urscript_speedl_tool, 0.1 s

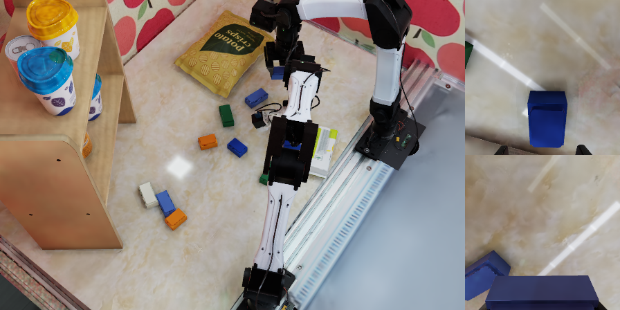R 149 1086 965, 0 100 -1, 100 0 6, 63. L 172 1115 763, 1 100 -3, -4 3 100, 51. Camera 1170, 0 85 53, 100 -1 0

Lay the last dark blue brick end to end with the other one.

speedl(in_tool([0.000, 0.000, 0.000, 0.00, 0.00, 0.00]), a=5) # right
rq_move(117) # right
speedl(in_tool([-0.003, 0.009, 0.055, 0.00, 0.00, 0.00]), a=5) # left
rq_move(117) # left
